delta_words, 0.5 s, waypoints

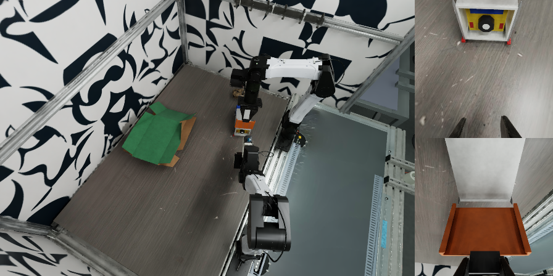R 181 775 556, -5 93 -36, 99 1 -11, 29. L 171 882 420, 3 69 73, 100 1 -5, 35. Camera 944, 0 87 50, 100 0 0

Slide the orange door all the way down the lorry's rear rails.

R left 1 down 9 near 1 tipaway 0 close 14 L right 0 open 1
